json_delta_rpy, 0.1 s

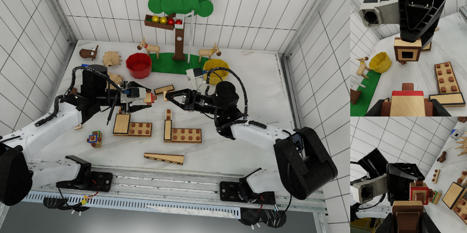R 251 2 251, 18 98 -1, 45 -9 -89, 31. L 256 79 225, 27 -90 -34, -91 -12 -41, 53. Camera -147 -41 847, 48 3 -88, 7 -100 1

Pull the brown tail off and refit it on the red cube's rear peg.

{"right": {"position": {"x": -0.4, "y": -0.1, "z": 0.2}, "grip": 0.00}, "left": {"rotation": {"roll": 0.0, "pitch": -0.1, "yaw": -0.1}, "grip": 0.13}}
